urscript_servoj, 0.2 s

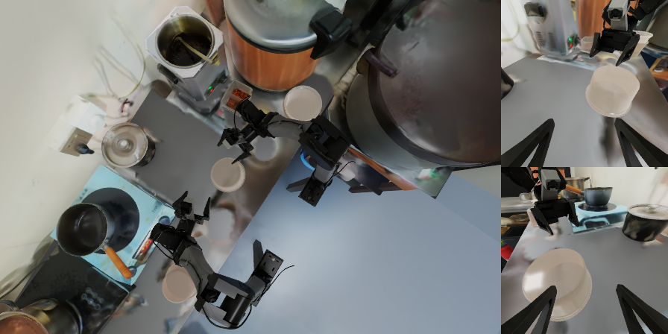R joints -6 104 53 -8 -65 -56, 375 -112 98, 31 89 -34, 94 -34 -1, 87. L joints 2 106 54 -2 66 51, 378 92 95, 26 -90 -35, -96 -29 2, 88. Camera 205 -9 1055, 7 -11 -99, -85 -53 0
servoj([-0.1052, 1.8209, 0.9334, -0.1430, -1.1429, -0.9848]) # right
rq_move(14) # right
servoj([0.0306, 1.8485, 0.9489, -0.0386, 1.1451, 0.8843]) # left
rq_move(12) # left

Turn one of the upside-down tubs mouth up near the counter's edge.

servoj([-0.1835, 1.7649, 0.9427, -0.3891, -1.1738, -1.1803]) # right
rq_move(15) # right
servoj([0.0177, 1.8156, 0.9281, -0.0686, 1.1950, 0.9104]) # left
rq_move(14) # left
